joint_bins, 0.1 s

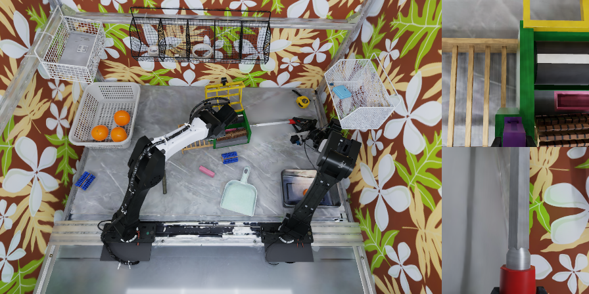R joints -29 126 66 31 -67 -110, 489 -391 76, 74 65 -19, 23 2 97, 24. L joints -45 126 111 -55 -26 -52, 408 -1 111, 53 10 -85, 18 -98 0, 14. Camera -161 -26 981, 49 -2 -87, 0 -100 2

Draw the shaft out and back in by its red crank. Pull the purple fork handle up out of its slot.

128 128 128 129 128 128 50 128 128 128 128 128 128 21
